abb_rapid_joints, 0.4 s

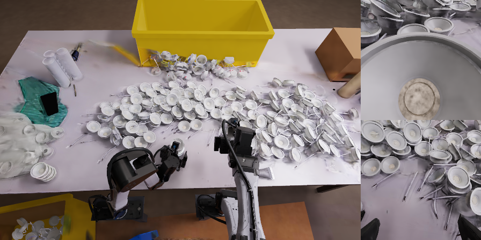R joints -10 47 41 -41 -6 -6, 255 -253 188, 70 -1 -71, -1 -100 0, 91. L joints -56 112 22 59 -30 -16, 275 -32 23, 83 -35 -43, -39 -92 -1, 91. Camera -98 -26 950, 51 -3 -86, -3 -100 1
T_ROB_R: MoveAbsJ [-9.9,46.9,41.3,-40.7,-6.3,-6.3], vmax, fine, tool0;
T_ROB_R: g_MoveTo 90.6;
T_ROB_L: MoveAbsJ [-56.4,111.6,22.0,58.7,-29.7,-15.5], vmax, fine, tool0;
T_ROB_L: g_MoveTo 90.9;

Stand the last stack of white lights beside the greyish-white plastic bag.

T_ROB_R: g_MoveTo 91.6;
T_ROB_L: MoveAbsJ [-56.1,111.9,22.1,59.2,-28.9,-15.1], vmax, fine, tool0;
T_ROB_L: g_MoveTo 91.0;
